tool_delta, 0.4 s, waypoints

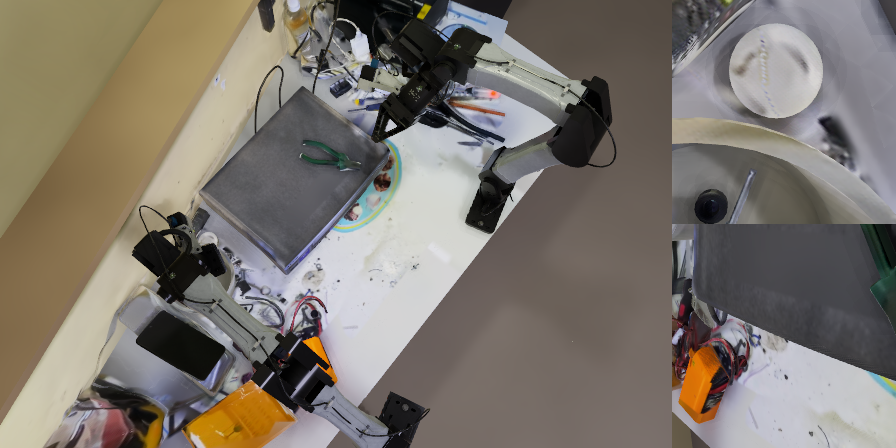R 85 967 488, -60 65 -47, 37 74 56, 42. L -283 1099 262, -2 91 42, 92 -14 37, 17. Camera 1198, -1 96 30, 100 1 0

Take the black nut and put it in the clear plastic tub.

R512512480495505485501 L488467531520490490496
